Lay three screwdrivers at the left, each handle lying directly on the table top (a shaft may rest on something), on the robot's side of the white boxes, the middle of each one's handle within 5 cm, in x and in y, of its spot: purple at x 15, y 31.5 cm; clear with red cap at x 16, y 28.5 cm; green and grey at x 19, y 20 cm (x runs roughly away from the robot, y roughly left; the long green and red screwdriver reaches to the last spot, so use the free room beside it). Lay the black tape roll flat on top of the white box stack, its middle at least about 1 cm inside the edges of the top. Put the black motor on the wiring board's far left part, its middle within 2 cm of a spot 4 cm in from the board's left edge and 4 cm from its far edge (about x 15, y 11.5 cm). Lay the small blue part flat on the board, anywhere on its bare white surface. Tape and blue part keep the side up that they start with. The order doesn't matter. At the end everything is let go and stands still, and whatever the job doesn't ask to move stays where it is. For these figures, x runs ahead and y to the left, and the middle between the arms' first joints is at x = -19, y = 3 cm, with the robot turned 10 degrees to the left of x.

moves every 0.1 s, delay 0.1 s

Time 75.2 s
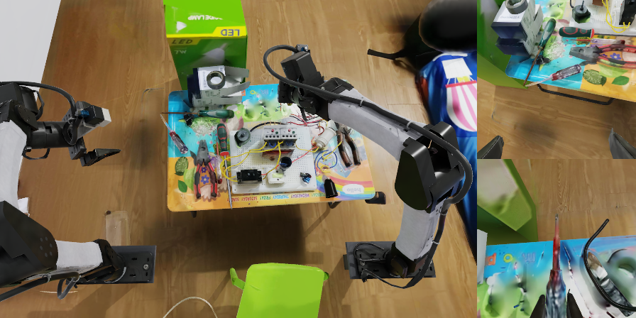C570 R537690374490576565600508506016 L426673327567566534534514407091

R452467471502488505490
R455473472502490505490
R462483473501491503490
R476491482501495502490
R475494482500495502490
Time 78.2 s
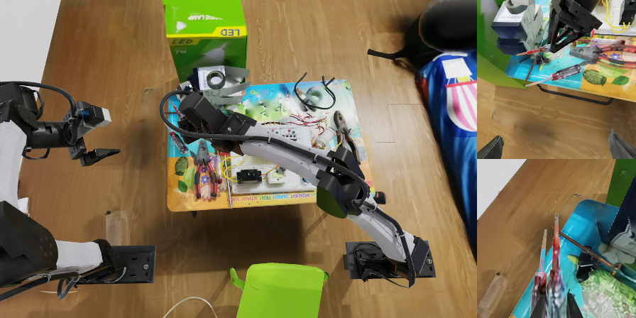C570 R463696347444568547578524558016 L426673327567566534534514407091

R495535507499496497490
R497535506499497496490
R499533506499498496490
R501532505499499496490
R502533505499499495490
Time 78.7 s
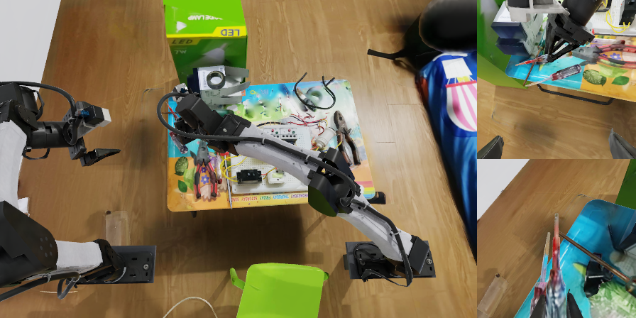C570 R460701348442567546576525560016 L426673327567566534534514407091

R502533505499499496490
R503534505499499495490
R504532504499499495490
R504529504499499496490
R505526503500499496490
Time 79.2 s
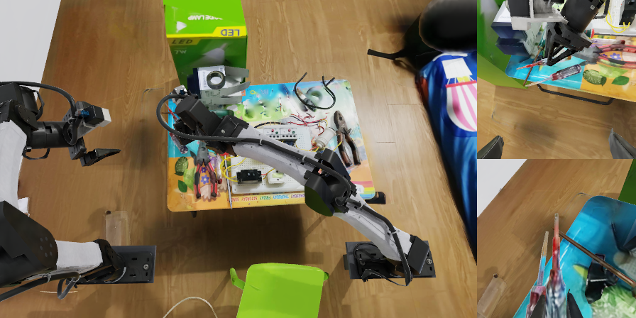C570 R459704348442567546576525560016 L426673327567566534534514407091

R505525503500499496490
R506528502499499495490
R507529502498499494490
R507528502498499494490
R506523501498499495490
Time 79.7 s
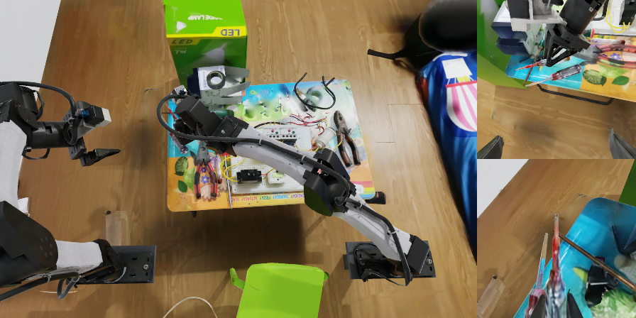C570 R459707349443568546576524560016 L426673327567566534534514407091

R502510500
hold
R500498500
hold
R500498500
hold
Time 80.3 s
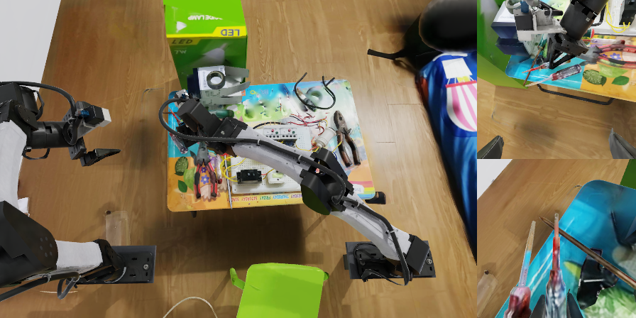C570 R460710349444570545576522561016 L426673327567566534534514407091

hold
R499498500
R499498500
R499498500
R499498501
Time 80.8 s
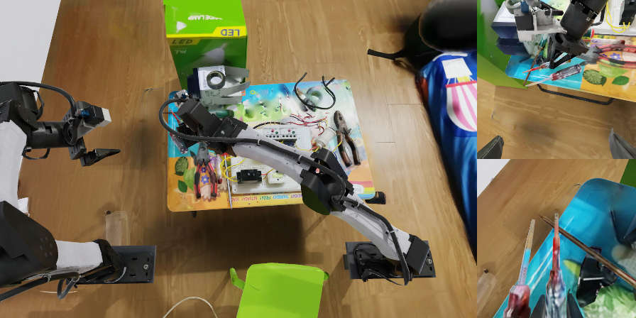C570 R460710349444570544576522561016 L426673327567566534534514407091

R499498501501500501514
R499498500501500501511
R499498500501500501507
hold
R501501499
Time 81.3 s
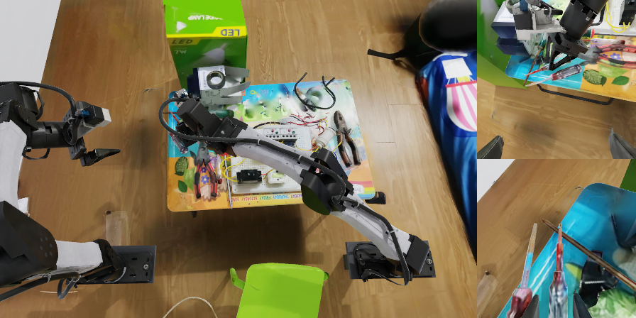C570 R460710350443569545576523561027 L426673327567566534534514407091

R502502499
R500487500501500501500
R499473501502500504500
R497448502504500507500
R496427502506500510500
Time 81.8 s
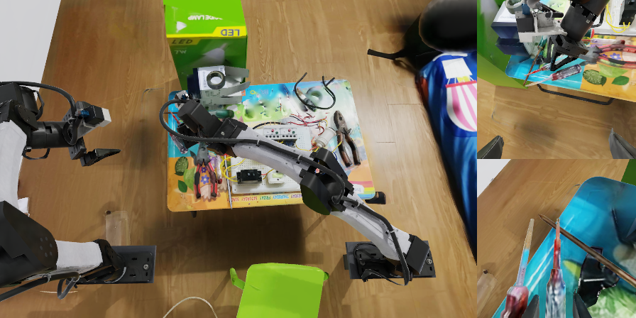C570 R460711349444570545576522561027 L426673327567566534534514407091

R508414495507500511522
R523413486506500510522
R535425478504500507535
R539438475503500505525
R534456479502501503523
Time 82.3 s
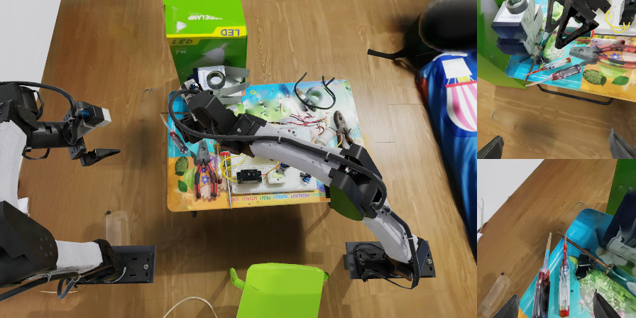C570 R468688344438563548574525562067 L426673327567566534534514407091

R527468484501501502512
R517476489501500502510
R512479492501500503505
R508478494501500503506
R507477496502501503500
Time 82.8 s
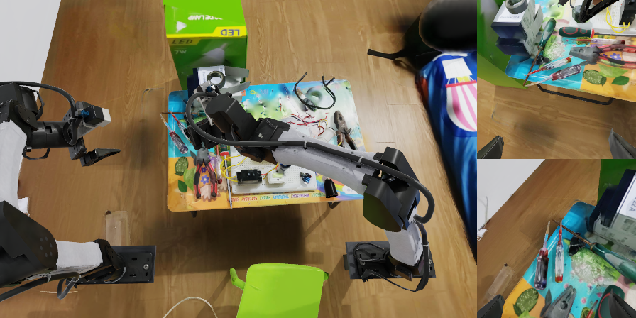C570 R477682339439563548574525562090 L426673327567566534534514407091

R504477497502501503500
R503479498502501503500
R502481498501500503500
R502482498501500503500
R502482498501500503500
R502482498501501503500
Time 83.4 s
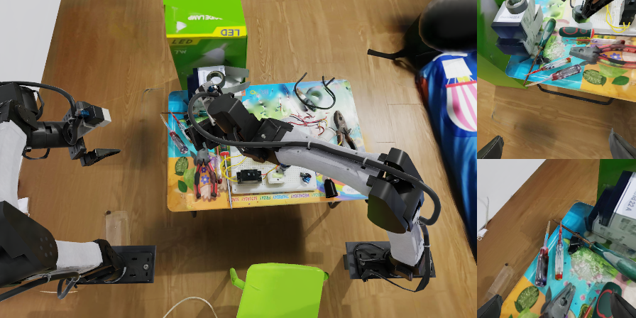C570 R478681338438563548574525562092 L426673327567566534534514407091

R501484499501500503500
R501490499
R500498499
R500503500
R500503500
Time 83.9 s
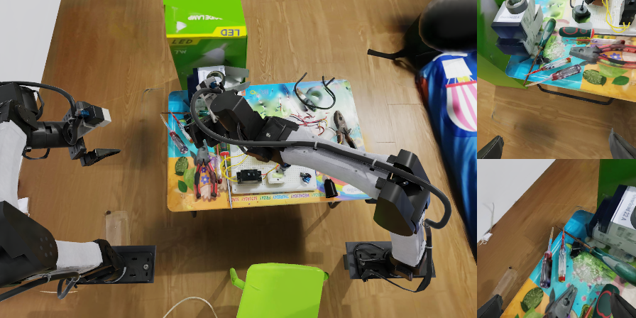C570 R478675338437560549573526563092 L426673327567566534534514407091

R500503500
R500503500
R500503500
R500503500
R500503500
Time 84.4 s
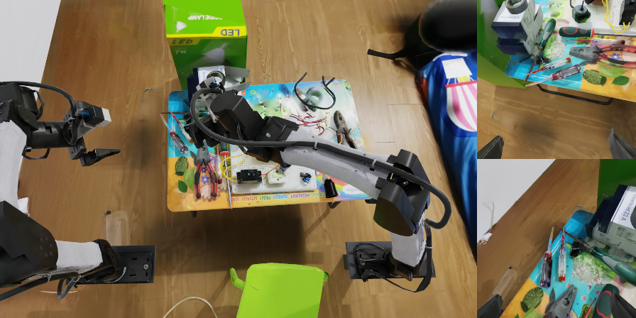C570 R478675338437560549573526563092 L426673327567566534534514407091

R500503500
R500503500
R500502500
hold
hold
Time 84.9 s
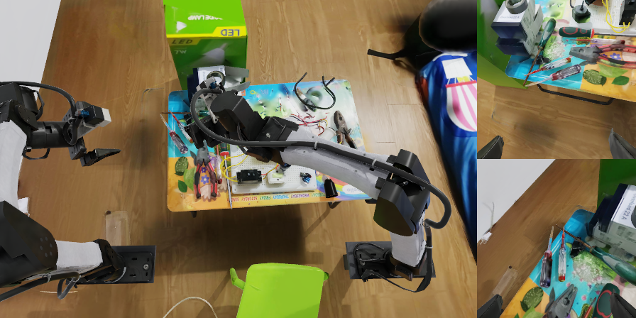C570 R478676338437560549573526563092 L426673327567566534534514407091

done
